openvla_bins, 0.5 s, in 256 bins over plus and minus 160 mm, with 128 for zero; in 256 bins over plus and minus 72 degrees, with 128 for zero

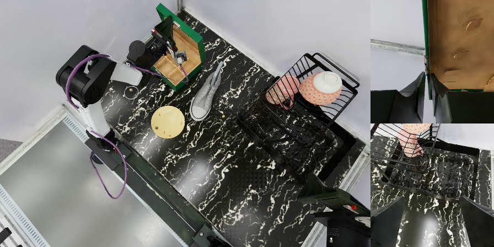R 334 147 392, 47 -71 52, 86 49 -11, 84. L -56 -389 652, 68 -73 -7, 17 7 98, 9. Camera 763, 0 -24 -97

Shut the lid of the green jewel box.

128 128 128 128 128 128 255 128 128 127 129 128 129 183
